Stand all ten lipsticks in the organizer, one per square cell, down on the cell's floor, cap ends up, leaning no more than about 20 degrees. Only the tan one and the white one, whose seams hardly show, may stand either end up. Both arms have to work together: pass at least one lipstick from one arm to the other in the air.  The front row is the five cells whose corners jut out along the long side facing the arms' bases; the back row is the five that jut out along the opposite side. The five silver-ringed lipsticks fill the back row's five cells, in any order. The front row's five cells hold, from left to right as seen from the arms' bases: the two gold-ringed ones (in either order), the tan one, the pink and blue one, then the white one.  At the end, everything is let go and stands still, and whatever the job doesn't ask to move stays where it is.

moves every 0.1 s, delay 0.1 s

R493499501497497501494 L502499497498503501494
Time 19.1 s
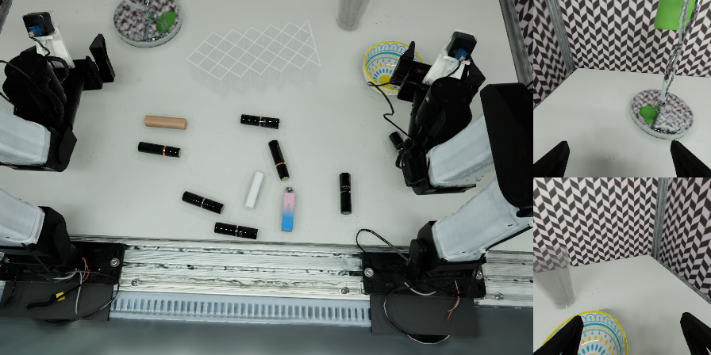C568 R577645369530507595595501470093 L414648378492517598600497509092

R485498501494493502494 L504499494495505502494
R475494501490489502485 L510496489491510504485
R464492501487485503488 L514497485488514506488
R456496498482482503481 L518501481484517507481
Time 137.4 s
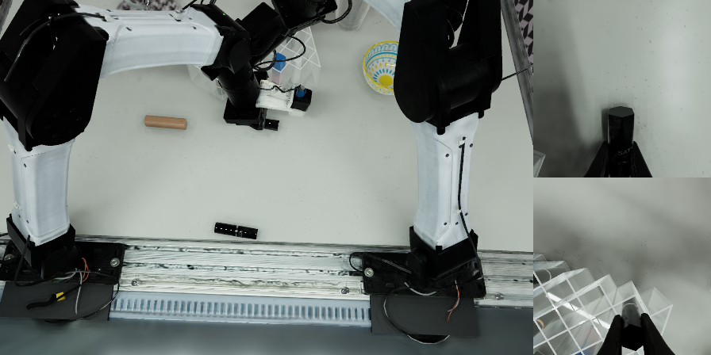C568 R513656393482593533588500547019 L497674349526597497485501401019

R499503502 L495472505500499495490
R500503501501500501514 L490465506500499491490
R501502501501500500512 L486459510501498488490
R501494500500500500509 L481455511501498484490
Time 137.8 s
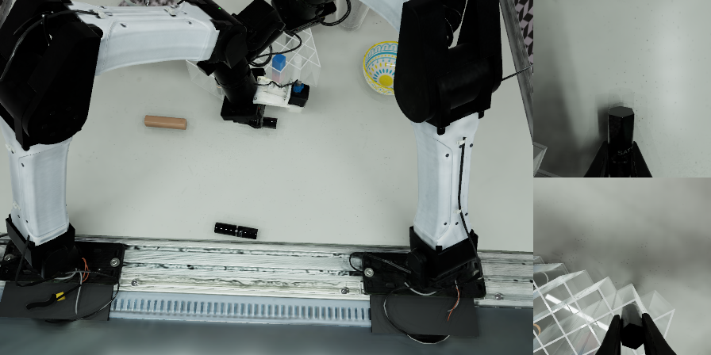C568 R513657394482592534588500547021 L496673349527596494486498401019

R500486500 L478459508500498482490
R496476497500499501500 L475465506498499480490
R493468496500498503500 L476468506498499478490
R484467489501495506505 L478469508500499477490
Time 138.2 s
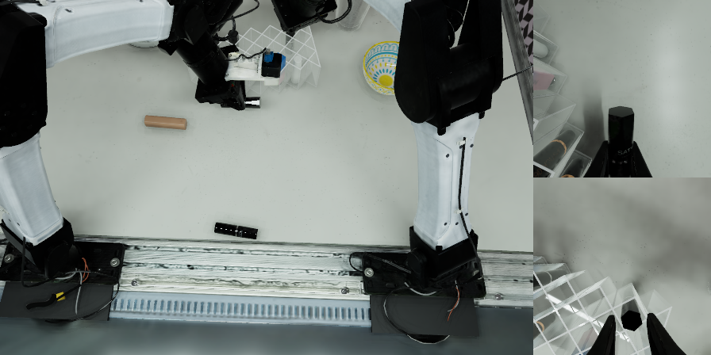C568 R513656394482592534588500547030 L489663353541591494492497400019

R477471483500493510505 L480468508501499476490
R466480475500489514510 L482469508502500476490
R458490469499486517507 L483470508502500476490
R464499474498488514500 L489475505503501481490
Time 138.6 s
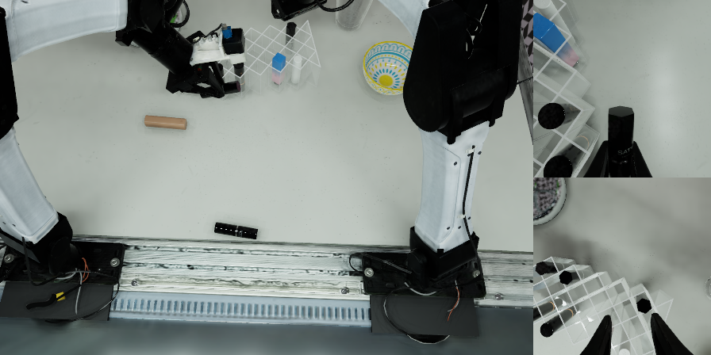C568 R508645391472589537585506552039 L479658357560580492498492400019

R461499477499488516506 L489477503503501481490
R458496479501488518506 L487476503503501480490
R463495481501489516500 L488478503503501482490
R458491479502488518500 L485478506503499482490
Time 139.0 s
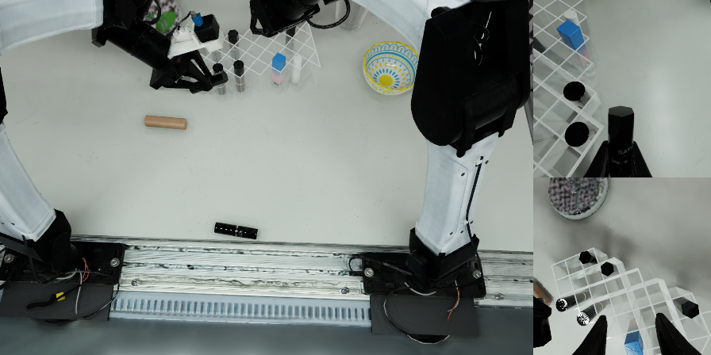C568 R500646384459585532579516560046 L475656359570571492499489401019

R455489479503487520500 L485480505503500481490
R462492481502489517500 L488483502503500483490
R459491479501488518500 L485485503502500483490
R457489479502488520500 L485489502501500482490
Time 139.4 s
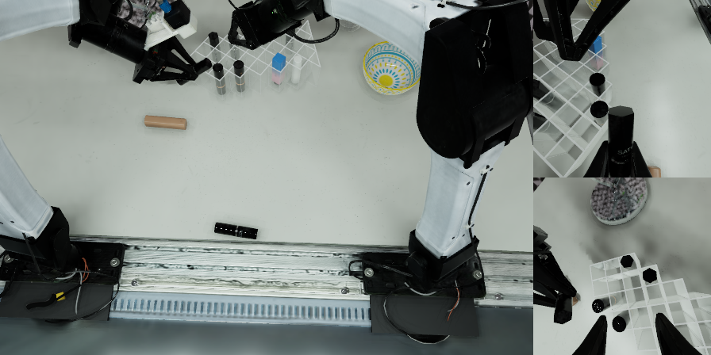C568 R490645378444577529569525568046 L469652362580559495502489401019

R462490480501489518500 L487491501500500484490
R459489477502488519500 L485493501499499484490
R459487479502488519500 L486493500499500484490
R466488481502490516500 L489493499499500486490
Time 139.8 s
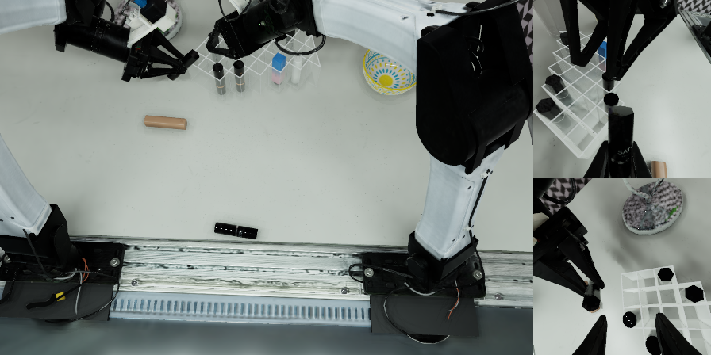C568 R478644372429566523556534575046 L463651365588547497503488401019

R468489483501491515500 L489493499499500487490
R471490486501492514500 L491490499500500488490
R476493488501493512500 L493489500501500490490
R478498492500494508500 L495489500501500492490
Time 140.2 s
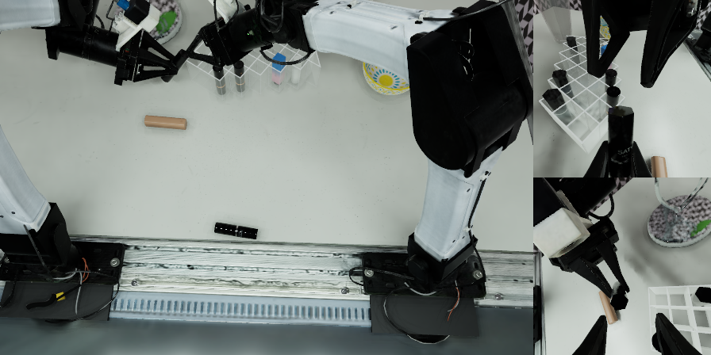C568 R470642368420557519546538580046 L460652365593538497503485401019

R480503496500496505500 L498488500502500494490
R484506498499497503500 L499488500502500496490
R484510499498498502500 L499490501502500497490
R484513501498498501500 L499490501501500497490
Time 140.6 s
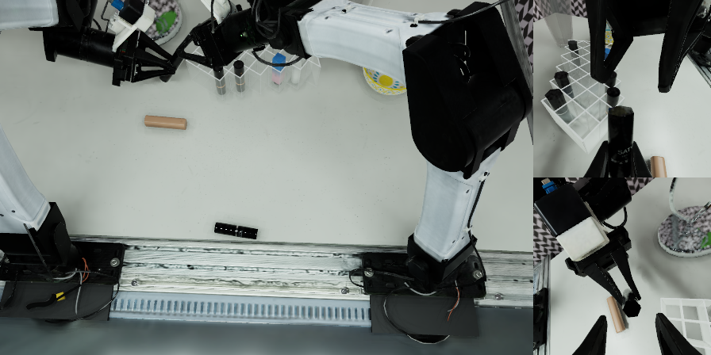C568 R467640366417552518543539582046 L459652365594535497502485401019

R483514501 L499491501
R484512502 L499493500
R485510502 L499497499
R485511503 L500498499
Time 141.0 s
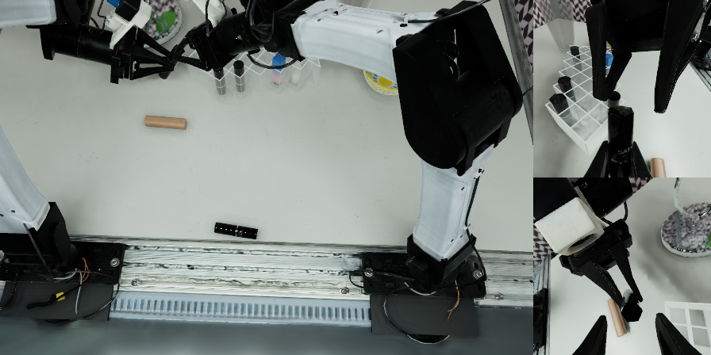C568 R465641366417552517542540582046 L459650366595532497502485401019

R486510503
R488511503
R490510502
R491509503
